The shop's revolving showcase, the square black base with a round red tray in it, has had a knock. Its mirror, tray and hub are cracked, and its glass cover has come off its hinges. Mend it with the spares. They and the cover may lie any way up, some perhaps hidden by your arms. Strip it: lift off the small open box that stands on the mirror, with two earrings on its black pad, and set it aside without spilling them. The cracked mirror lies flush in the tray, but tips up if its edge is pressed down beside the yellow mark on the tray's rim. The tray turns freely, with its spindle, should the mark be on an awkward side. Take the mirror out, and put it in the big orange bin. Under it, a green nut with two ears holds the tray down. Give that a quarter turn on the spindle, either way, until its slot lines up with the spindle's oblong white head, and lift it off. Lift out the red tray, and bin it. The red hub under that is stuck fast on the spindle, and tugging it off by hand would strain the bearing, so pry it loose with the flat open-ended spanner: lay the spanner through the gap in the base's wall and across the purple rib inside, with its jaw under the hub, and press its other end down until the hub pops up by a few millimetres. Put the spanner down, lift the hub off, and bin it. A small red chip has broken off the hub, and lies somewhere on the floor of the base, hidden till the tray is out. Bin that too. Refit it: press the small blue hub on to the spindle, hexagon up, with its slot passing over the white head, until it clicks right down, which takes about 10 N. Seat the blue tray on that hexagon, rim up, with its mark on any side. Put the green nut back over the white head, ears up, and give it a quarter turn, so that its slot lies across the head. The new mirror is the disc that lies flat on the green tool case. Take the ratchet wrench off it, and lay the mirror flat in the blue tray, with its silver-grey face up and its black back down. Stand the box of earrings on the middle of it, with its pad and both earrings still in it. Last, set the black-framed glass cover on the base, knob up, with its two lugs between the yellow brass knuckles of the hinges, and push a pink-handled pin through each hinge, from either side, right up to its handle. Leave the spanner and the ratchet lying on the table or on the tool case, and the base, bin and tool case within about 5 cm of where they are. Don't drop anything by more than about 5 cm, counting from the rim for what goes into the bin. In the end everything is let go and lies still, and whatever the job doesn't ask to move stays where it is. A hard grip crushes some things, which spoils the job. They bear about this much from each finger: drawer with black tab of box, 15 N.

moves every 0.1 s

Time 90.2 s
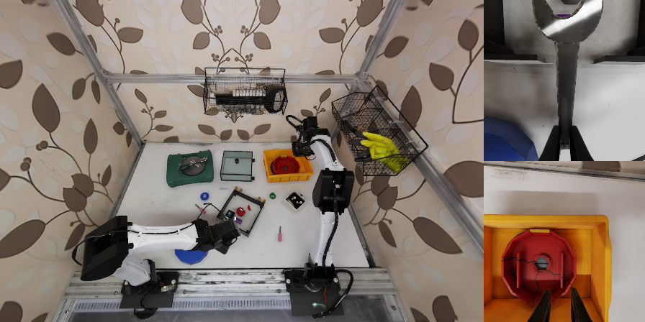C550 R569686421499591542600498507022 L479709324514595530587502452011

L509496496498502496490
L508499496498502496490
L508502496498502497490
L506505496498502498490
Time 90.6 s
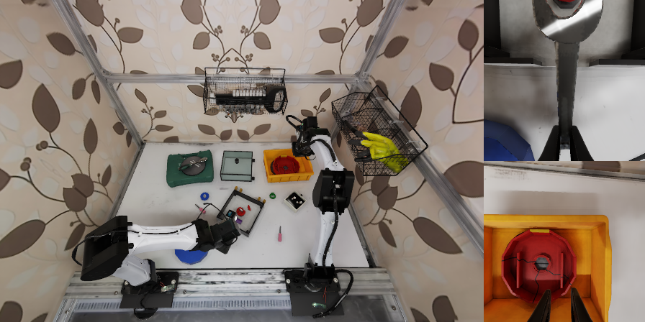C550 R569686421499591542600498507022 L480709324516594530587501451011

L504505495
L503504495
L503502495
L503501495
